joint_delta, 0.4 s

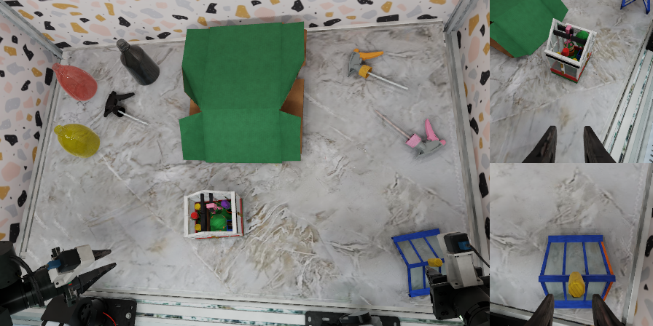R joints -73 70 49 -67 -29 -84, 134 -459 107, 48 11 -87, 21 -98 -1, 39. L joints -3 30 40 -65 41 42, 130 187 187, 41 -68 -61, -86 -51 0, 26. Camera 146 -210 844, 27 18 -95, 4 -98 -17

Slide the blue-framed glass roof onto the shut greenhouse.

R531507474555501525501 L500500500500500500501
